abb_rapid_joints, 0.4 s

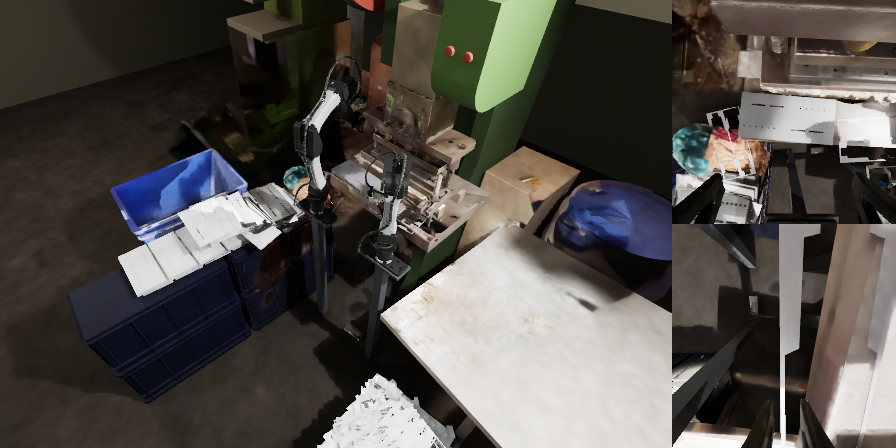R joints 34 90 43 -38 -7 -60, 198 -42 18, 1 15 -99, 100 7 2, 20. L joints 14 77 98 -84 6 11, 276 247 318, 47 0 -88, 1 -100 1, 93. Camera -800 -731 1170, 49 50 -71, 71 -70 0
T_ROB_R: MoveAbsJ [33.9,89.6,43.2,-38.5,-7.1,-60.1], vmax, fine, tool0;
T_ROB_R: g_MoveTo 20.3;
T_ROB_L: MoveAbsJ [13.6,77.2,98.4,-83.6,6.3,11.2], vmax, fine, tool0;
T_ROB_L: g_MoveTo 93.2;

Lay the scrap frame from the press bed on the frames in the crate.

T_ROB_R: MoveAbsJ [34.1,91.5,42.2,-36.6,-6.9,-59.5], vmax, fine, tool0;
T_ROB_R: g_MoveTo 19.9;
